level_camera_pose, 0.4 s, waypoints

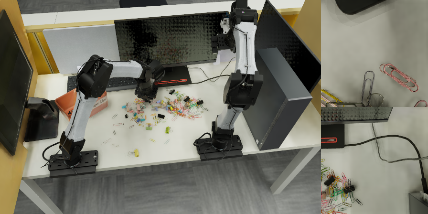R 269 664 869, -4 88 47, 99 -1 11, 95. L -62 956 860, 4 97 22, 97 2 -24, 31. Camera 977, 0 76 64, 100 0 0
R567666467496588547599499511095 L484739465504597522597502476031

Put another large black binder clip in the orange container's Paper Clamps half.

L459709456496599509587508451020
